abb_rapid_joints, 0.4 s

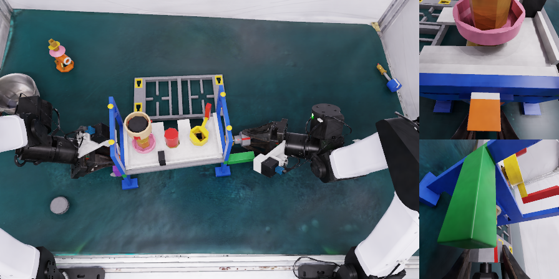R joints 9 110 31 43 -59 -94, 322 -110 50, 29 91 -29, 54 10 84, 35. L joints 8 102 45 -32 53 89, 278 209 37, 13 -80 -59, -99 -16 -1, 21. Camera -14 21 724, 44 -5 -90, -2 -100 5
T_ROB_R: MoveAbsJ [8.9,109.7,31.0,43.4,-59.2,-94.5], vmax, fine, tool0;
T_ROB_R: g_MoveTo 34.6;
T_ROB_L: MoveAbsJ [8.1,101.6,45.0,-32.4,53.4,88.7], vmax, fine, tool0;
T_ROB_L: g_MoveTo 20.7;

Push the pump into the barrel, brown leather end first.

T_ROB_R: MoveAbsJ [9.9,110.7,31.0,46.1,-58.9,-92.9], vmax, fine, tool0;
T_ROB_R: g_MoveTo 0.0;
T_ROB_L: g_MoveTo 0.0;
